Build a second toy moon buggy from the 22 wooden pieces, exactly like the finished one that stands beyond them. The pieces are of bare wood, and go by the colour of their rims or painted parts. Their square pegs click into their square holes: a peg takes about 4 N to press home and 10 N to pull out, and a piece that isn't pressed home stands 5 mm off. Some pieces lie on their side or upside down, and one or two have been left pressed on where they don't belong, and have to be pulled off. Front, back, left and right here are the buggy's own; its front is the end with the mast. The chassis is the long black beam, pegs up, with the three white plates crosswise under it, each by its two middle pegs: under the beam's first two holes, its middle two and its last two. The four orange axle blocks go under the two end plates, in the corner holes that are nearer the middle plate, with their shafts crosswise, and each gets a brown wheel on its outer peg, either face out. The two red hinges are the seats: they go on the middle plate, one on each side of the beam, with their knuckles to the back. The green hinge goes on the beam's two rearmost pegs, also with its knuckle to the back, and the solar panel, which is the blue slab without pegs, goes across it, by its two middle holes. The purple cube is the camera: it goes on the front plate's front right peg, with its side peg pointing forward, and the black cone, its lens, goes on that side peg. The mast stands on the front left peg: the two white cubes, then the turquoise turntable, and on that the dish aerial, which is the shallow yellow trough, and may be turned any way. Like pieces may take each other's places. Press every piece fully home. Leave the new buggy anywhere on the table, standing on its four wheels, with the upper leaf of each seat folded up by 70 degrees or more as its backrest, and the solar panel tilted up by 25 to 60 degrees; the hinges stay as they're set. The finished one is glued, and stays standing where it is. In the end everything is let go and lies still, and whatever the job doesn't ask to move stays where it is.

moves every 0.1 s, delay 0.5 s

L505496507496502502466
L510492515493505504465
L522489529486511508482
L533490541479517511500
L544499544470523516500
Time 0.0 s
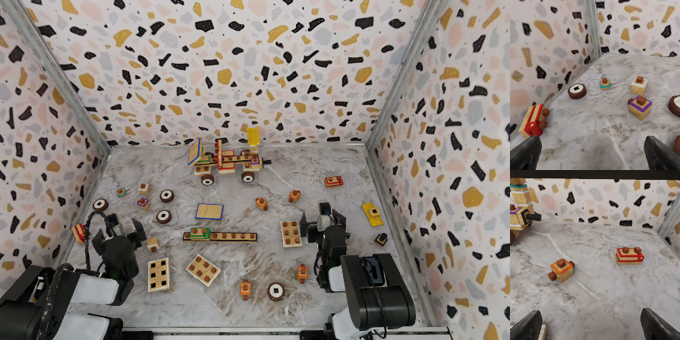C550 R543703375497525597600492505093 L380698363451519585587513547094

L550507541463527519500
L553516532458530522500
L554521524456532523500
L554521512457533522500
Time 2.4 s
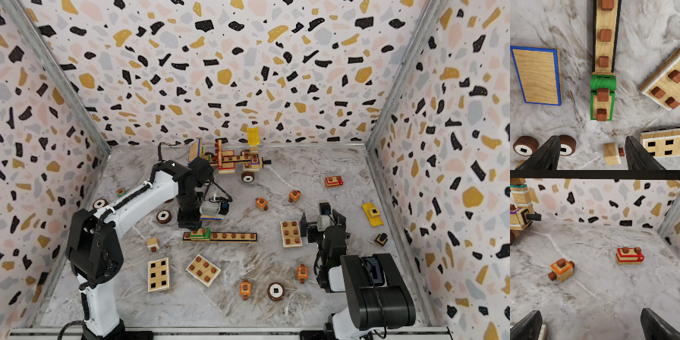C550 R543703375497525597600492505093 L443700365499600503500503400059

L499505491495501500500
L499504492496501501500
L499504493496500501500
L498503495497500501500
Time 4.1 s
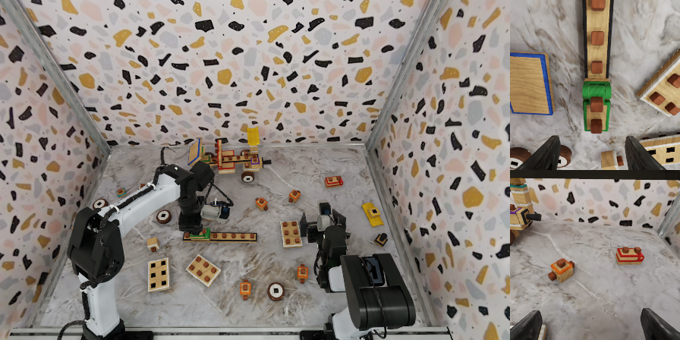C550 R543703375497525597600492505093 L443704363499600499499499400059

L506512507504501498500
L505507506503501498500
L504504506
L504503505502501499488
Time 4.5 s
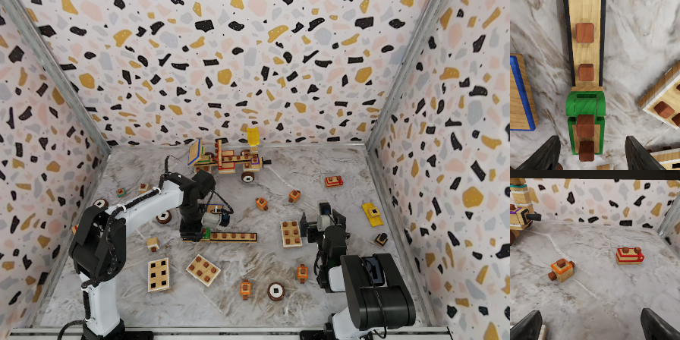C550 R543703375497525597600492505093 L442713361499600497498497400059

L503502504501500499488
L503502503501500499493
L503501503
L502501503
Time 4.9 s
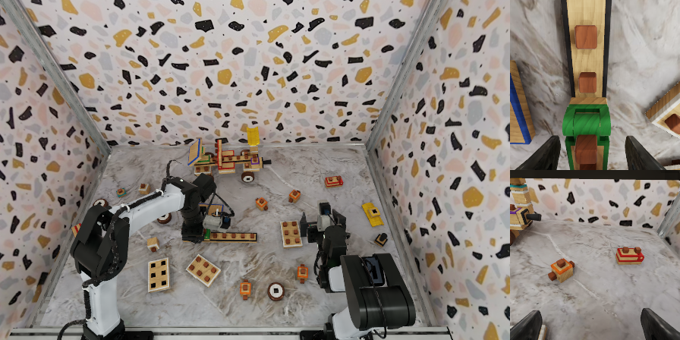C550 R543703375497525597600492505093 L443715362500600499498499400059

L502501502
L501500501501500500492
L501500500500500500492
L500500500500500500495
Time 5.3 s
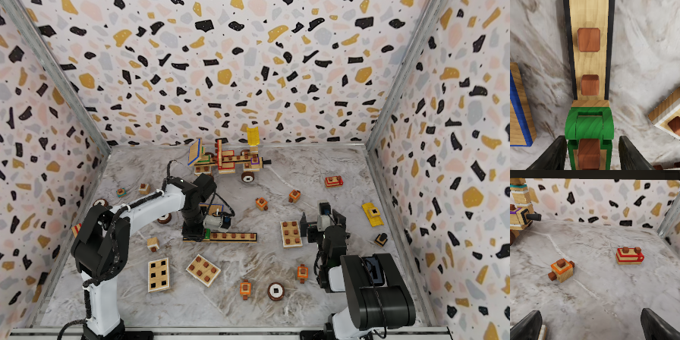C550 R543703375497525597600492505093 L443716363500600499498499400048

hold
hold
hold
L500500500500500500460
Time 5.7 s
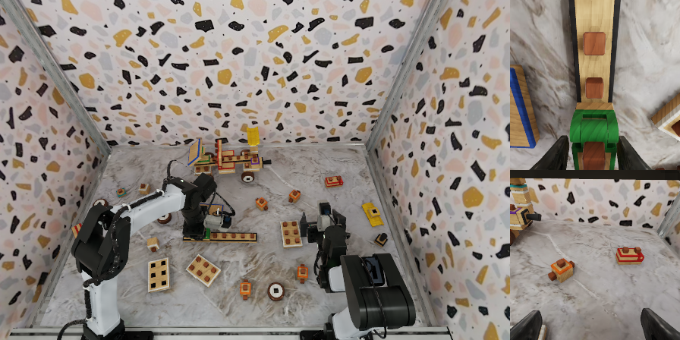C550 R543703375497525597600492505093 L444716363501600500498500400040

L500500500500500500460
L500500500500500500470
L500500500500500500470
L500500500500500500470
hold
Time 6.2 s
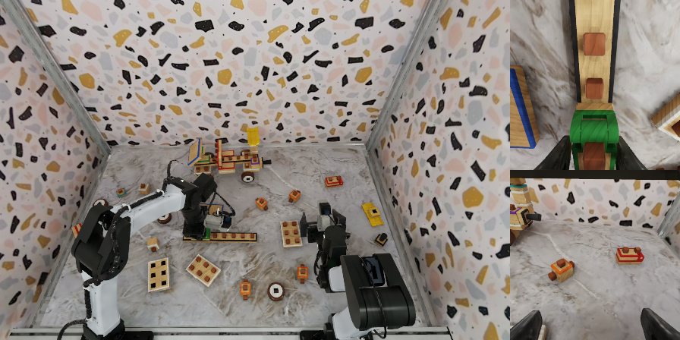C550 R543703375497525597600492505093 L444716363501600500498500400031

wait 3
R498496490497499499460 L500489501
R496493480494499497460 L501478502
R482482465495494488480 L502453504
R468481455495489480500 L504432508
R458486454497486471500 L510424504500490494490
R458493458498486465500 L513429495498480489490
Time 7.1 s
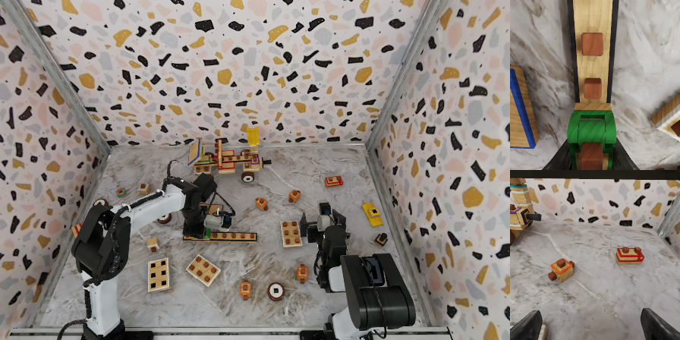C550 R543703375497526597600492505074 L444716363501600500498500400031

R463498465501489463500 L518450486492468482490
R468493470505491464500 L524462484490460477490
R474482475510493469500 L530465487488455472490
R477473478514494473500 L534461491489453469490
